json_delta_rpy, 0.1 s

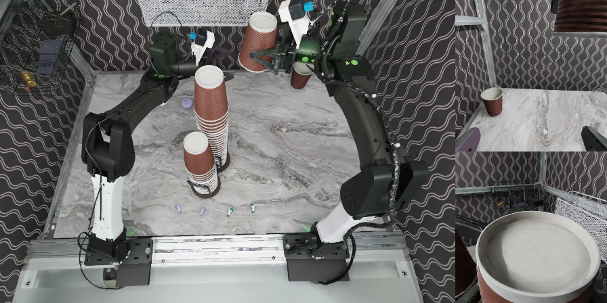R 432 -115 422, 34 94 -9, 94 -34 0, 76. L 493 -42 297, 5 -100 -2, -100 -5 3, 90. Camera -46 -25 830, 43 -1 -90, -2 -100 0

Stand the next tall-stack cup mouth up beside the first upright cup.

{"right": {"position": {"x": 11.6, "y": -2.5, "z": -27.3}, "rotation": {"roll": -0.1, "pitch": 0.5, "yaw": -0.3}, "grip": 0.82}}
